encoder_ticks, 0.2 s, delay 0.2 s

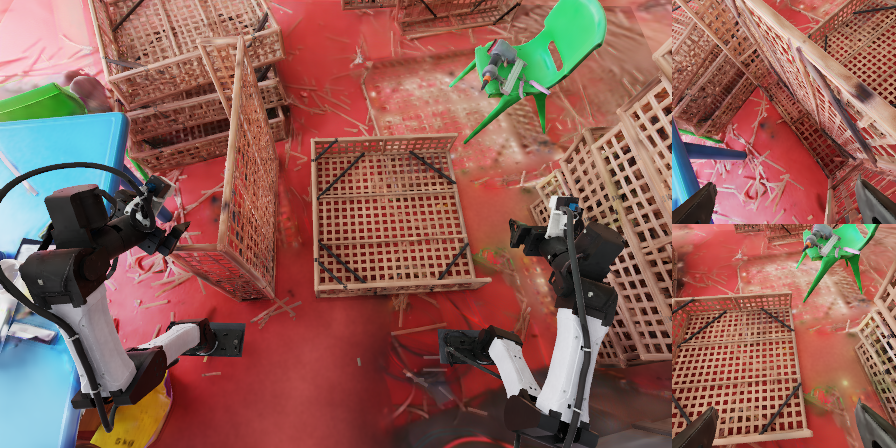R joints -18 52 64 -48 -15 -10, 276 -443 571, 83 1 -55, 0 -100 -1, 92. L joints 5 71 115 -91 15 38, 231 380 681, 69 -19 -70, -50 -82 -28, 92. Camera -48 19 1314, 38 1 -92, 3 -100 0
1840,2640,2779,1502,1877,1932,92,2111,2851,3357,1010,2220,2479,92

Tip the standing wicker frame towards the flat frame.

1840,2640,2779,1502,1877,1932,92,2091,2723,3292,1018,2388,2829,92
